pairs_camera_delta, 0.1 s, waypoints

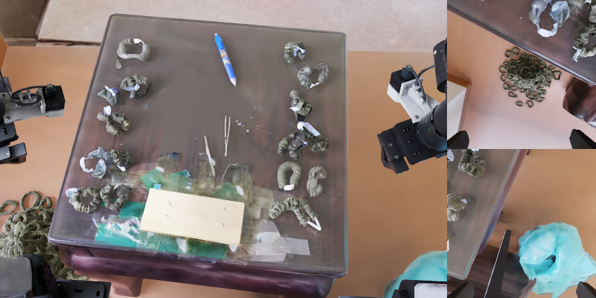R 315 3 757, -1 30 95, 94 -31 11, 91. L -359 -25 774, 1 32 95, 34 89 -30, 92. Camera 843, 0 -44 -90

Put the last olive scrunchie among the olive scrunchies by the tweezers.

R: position x=+2 y=+3 z=-3 rotation rx=-1.1 ry=+0.7 rz=-0.2 grip=+1 | L: position x=+1 y=+1 z=+0 rotation rx=-0.1 ry=-0.2 rz=+0.1 grip=+1
